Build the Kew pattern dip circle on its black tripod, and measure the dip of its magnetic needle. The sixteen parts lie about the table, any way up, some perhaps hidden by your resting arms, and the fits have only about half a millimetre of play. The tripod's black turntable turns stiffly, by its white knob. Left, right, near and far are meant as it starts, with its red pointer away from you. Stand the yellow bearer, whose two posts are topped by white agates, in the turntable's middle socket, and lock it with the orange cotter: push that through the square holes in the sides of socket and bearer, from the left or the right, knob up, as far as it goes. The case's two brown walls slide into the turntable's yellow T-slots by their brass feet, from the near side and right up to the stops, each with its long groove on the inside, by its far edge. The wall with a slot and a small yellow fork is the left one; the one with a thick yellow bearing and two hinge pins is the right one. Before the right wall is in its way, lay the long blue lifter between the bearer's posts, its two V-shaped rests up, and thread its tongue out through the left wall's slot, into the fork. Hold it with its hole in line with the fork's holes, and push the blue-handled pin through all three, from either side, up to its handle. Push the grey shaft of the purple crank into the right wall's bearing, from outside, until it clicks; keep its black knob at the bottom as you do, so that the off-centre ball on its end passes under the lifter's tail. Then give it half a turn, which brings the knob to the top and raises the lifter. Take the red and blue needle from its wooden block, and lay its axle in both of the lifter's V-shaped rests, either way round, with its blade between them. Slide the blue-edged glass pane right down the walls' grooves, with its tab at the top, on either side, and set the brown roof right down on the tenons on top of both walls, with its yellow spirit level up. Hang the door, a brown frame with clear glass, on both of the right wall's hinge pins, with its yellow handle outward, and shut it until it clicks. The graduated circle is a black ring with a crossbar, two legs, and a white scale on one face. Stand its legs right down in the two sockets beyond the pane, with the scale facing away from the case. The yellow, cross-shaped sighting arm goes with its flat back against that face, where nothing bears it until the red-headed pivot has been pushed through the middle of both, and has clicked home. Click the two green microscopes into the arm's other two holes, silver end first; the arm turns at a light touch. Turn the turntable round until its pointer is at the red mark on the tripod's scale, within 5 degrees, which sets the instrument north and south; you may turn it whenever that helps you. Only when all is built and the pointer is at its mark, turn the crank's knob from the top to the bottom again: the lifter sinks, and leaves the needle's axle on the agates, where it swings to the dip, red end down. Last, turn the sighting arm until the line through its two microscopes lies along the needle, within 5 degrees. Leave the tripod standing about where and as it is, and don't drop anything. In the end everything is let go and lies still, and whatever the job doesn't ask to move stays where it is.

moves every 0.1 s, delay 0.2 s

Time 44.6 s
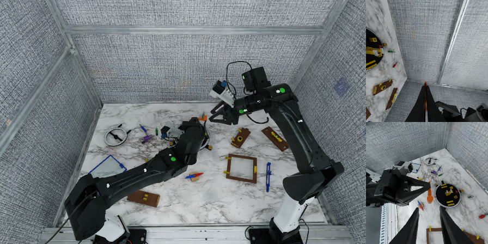C551 R523638366423561518532513594038 L511645370517517597492402519004

L500502500
L500502500
hold
hold
hold
